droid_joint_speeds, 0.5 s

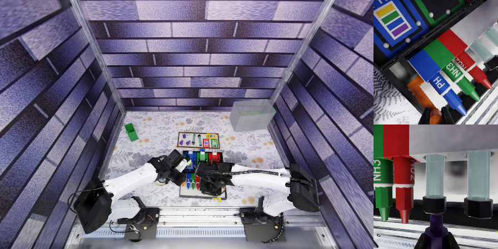R joints 68 85 55 -48 -7 77, 92 -28 76, -3 24 -97, -16 -96 -23, 21. L joints -45 70 41 -39 16 -12, 154 86 83, 8 -45 -89, -62 -72 31, 14. Camera -143 68 886, 65 0 -76, 0 -100 0

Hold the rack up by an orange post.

[-0.02, 0.02, 0.00, 0.02, -0.01, -0.02, 0.90, 0.00, 0.00, 0.00, 0.00, 0.00, 0.01, 1.00]
